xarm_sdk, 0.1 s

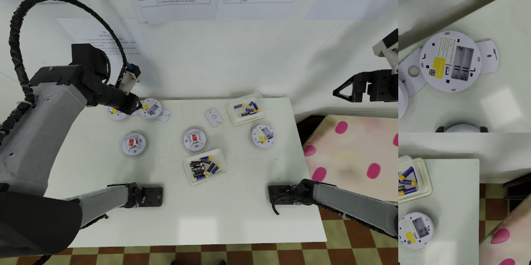R 271 -352 305, 44 0 -90, 2 -100 1, 93. L 321 294 165, 34 -18 -92, -45 -89 1, 27. Camera 45 73 627, 34 -1 -94, -1 -100 1
right.set_servo_cartesian([271.3, -351.7, 304.7, 179.7, -26.0, 1.3])
right.set_gripper_position(850)
left.set_servo_cartesian([320.5, 294.1, 165.2, 179.3, -22.5, -26.7])
left.set_gripper_position(250)

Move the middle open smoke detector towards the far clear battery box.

left.set_servo_cartesian([334.8, 278.8, 137.6, 179.4, -23.7, -34.2])
left.set_gripper_position(248)
